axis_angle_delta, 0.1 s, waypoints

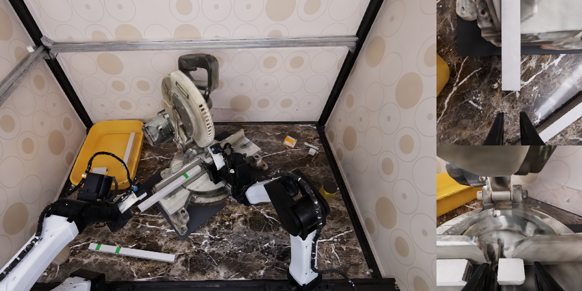R 438 -33 107, 73 60 -33, 63 -78 -1, 48. L 223 232 122, 38 -24 -89, -76 -64 -15, 20. Camera -129 -65 882, 64 0 -77, -1 -100 -1

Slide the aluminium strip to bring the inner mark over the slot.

right position: 0.0 0.0 0.0; rotation: 0.01 0.38 0.93 1.0; gripper: 4.8
left position: 0.3 -0.4 -0.8; rotation: 0.41 0.86 -0.32 1.7; gripper: 0.0
